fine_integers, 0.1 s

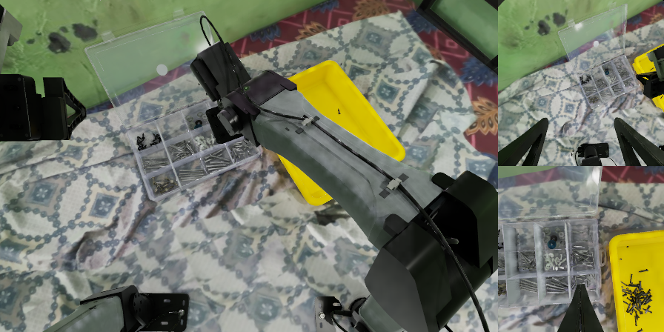R 381 44 118, 43 16 -89, 39 -92 2, 2. L 280 279 317, 49 1 -87, 2 -100 0, 92. Camera 93 1 622, 35 1 -94, 2 -100 -1
38141,4364,11803,-29271,-5955,-7110,243,27989,27943,31687,-30320,-259,-7940,9220

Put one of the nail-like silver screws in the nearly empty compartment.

38686,9532,11963,-28241,-7173,-7646,0,27996,27944,31695,-30318,-260,-7949,9220
